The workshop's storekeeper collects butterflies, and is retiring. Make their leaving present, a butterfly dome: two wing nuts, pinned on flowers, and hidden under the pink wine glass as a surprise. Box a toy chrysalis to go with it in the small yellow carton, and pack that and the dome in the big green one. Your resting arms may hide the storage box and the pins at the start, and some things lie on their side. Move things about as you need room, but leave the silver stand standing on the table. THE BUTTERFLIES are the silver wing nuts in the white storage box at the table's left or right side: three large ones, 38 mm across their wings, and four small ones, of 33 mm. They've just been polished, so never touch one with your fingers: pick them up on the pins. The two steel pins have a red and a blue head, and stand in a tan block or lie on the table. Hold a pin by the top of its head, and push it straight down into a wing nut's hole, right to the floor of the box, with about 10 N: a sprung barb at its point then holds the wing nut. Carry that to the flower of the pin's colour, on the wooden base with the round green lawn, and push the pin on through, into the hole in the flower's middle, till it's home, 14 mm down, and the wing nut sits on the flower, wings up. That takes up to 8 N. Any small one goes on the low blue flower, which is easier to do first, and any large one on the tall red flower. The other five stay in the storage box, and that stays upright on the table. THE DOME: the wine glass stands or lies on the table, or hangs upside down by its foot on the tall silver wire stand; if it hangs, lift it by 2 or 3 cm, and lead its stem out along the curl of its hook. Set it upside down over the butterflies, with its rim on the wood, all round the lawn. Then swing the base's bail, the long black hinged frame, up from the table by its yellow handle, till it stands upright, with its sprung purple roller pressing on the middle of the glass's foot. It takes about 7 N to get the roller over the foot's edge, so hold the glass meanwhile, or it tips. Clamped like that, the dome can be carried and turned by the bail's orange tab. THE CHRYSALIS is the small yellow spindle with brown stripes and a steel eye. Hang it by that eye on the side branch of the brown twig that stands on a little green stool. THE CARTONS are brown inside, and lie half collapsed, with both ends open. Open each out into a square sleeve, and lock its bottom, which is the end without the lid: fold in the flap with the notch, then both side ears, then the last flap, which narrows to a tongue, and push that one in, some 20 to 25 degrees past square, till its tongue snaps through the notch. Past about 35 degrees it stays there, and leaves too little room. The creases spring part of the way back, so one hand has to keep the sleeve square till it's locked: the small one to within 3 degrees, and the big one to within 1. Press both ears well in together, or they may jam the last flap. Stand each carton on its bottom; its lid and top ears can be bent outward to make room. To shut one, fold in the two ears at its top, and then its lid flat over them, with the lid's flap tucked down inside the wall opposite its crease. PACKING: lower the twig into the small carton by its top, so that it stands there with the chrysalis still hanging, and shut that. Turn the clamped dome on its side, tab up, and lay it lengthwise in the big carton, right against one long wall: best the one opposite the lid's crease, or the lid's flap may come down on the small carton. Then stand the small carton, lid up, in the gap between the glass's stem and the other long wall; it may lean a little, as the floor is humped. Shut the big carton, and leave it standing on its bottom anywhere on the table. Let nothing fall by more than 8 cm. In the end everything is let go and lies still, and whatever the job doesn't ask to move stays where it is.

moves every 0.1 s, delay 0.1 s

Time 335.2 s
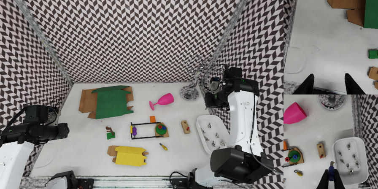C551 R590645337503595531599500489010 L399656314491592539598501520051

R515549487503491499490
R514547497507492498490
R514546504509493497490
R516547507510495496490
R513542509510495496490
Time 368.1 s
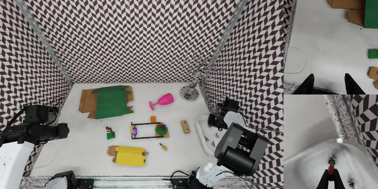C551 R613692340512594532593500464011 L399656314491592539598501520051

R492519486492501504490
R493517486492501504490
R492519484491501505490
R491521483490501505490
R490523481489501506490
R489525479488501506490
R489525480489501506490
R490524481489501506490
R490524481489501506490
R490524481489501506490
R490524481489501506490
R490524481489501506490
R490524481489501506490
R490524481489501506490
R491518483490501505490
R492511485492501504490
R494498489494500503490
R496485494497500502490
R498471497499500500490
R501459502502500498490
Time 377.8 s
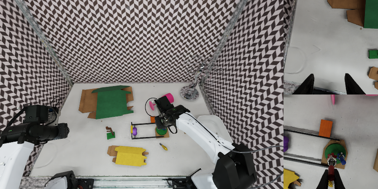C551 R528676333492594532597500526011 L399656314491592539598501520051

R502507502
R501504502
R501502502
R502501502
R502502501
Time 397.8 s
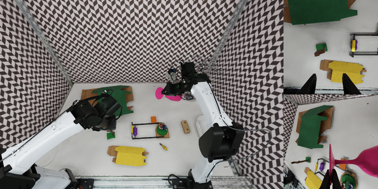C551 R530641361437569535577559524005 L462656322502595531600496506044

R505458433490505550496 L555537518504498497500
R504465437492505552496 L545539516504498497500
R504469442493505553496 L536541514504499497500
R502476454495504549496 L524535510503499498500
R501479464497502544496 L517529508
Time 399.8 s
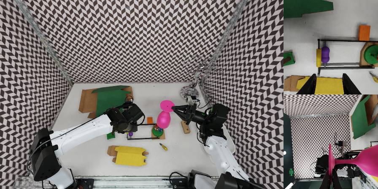C551 R536633334409501543499600496005 L482674328508594534599489506043

R500497492504499499496 L498506499500500503500
R500497492504499499496 L497506499500500503500
R500498492504499499496 L497506499500500503500
R500498492504499499496 L497506499500500503500
R500498493504499499496 L497506499500500503500
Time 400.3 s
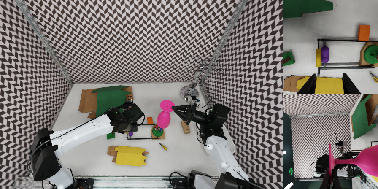C551 R536633334409500542499600497005 L483674327509594534599489506043

R500499493503500499496 L497506499500500503500
R500499493503500499496 L497506499500500503500
R500499493503500499496 L498504500
R500499493503500499496 L499503500
R500499493
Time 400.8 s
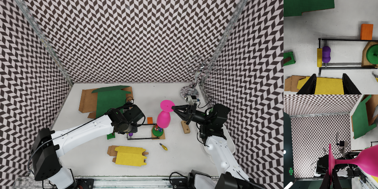C551 R536633334409500542499600497005 L482675327507594534599491506043

R500499493
R500499493503500499496
R500500494
R500500496
R500501498
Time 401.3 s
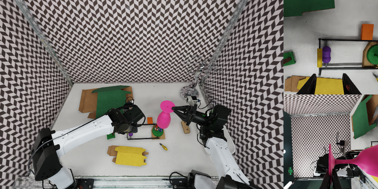C551 R536633332409500542499600498005 L482676327506594534599491505043

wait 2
R493500496501496500496
R486500494501493500496
R481500492501491500496
R478501492500490501496
R485504495499493501496
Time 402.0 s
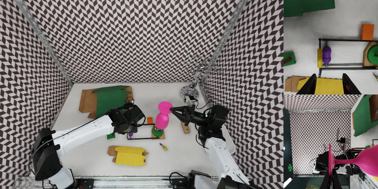C551 R532632330407500537500600500005 L482676327506594534599492506043

R492508499499496501496
R497516501
R498522501
R498529501
R498530501
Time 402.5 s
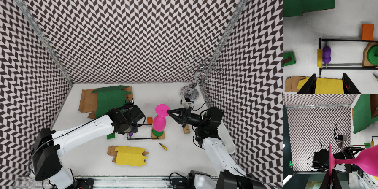C551 R530638330406499534499600499005 L482676327506594534599492506043

R498528501
R498523500
R498518500503499500496
R497510499503499500496
R497508500
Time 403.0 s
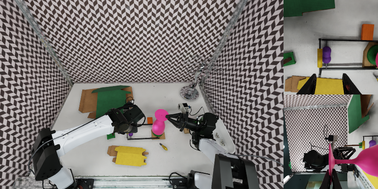C551 R530649330406499534498600498005 L482676327506594534599492506043

R497507500
R498510500
R498512500
R498511500
R498510500
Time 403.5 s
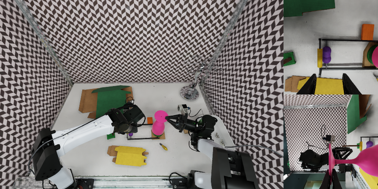C551 R530652330406499534499600500005 L482676327506594534599492506043

R498509500
R498506500
R498504500
R498503499
R498503499
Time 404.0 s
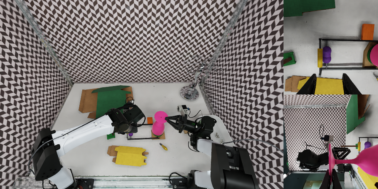C551 R530654330406499534499600501005 L482676327506594534599492506043

R498504500
R498503500
R498503500
R498503500
R498503500
R498503500
R498503500
R498503500
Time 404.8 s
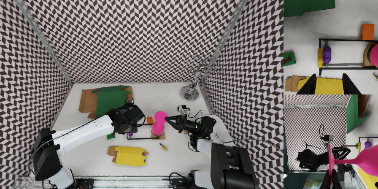C551 R530654330406499533499600500005 L482676327506594534600492506043

hold
hold
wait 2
R502503501 L492509504
R504506501 L485518507500501500500
R504508501 L481525510500503500500
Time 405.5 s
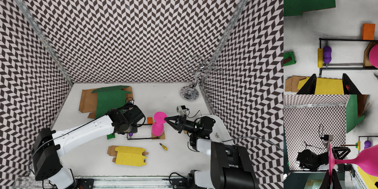C551 R530655330405499533498600499005 L480679327504594533600494506043

R503507500 L484522513501504498500
R503505500 L496508513503504495500
R503507501 L506504512504504493500
R503509502498502500496 L510503512504503493500
R504510502498503500496 L508504510503502494500
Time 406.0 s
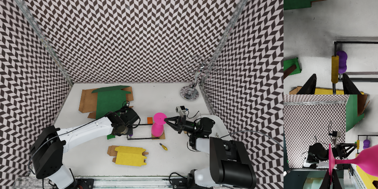C551 R529656329405498530499600501005 L475688329502594533600496504043

R504512502496503500496 L506506510502502495500
R504513502495503500496 L506509509501502496500
R504515502493503501496 L505511508500502497500
R503516502493503501496 L505511507500501497500
R503517502492503501496 L504508506500501497500
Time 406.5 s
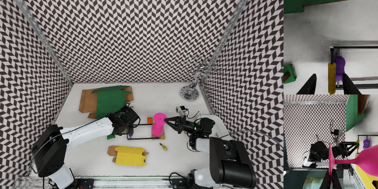C551 R529656329405498530499600502005 L476691332504594534600495503043

R503520502490502501496 L504504505500501497500
R503523501487502501496 L503502504500501497500
R503523501487502502496 L502502503500501497500
R503523501487502501496 L502501503500501497500
R503523501488502502496 L502501503
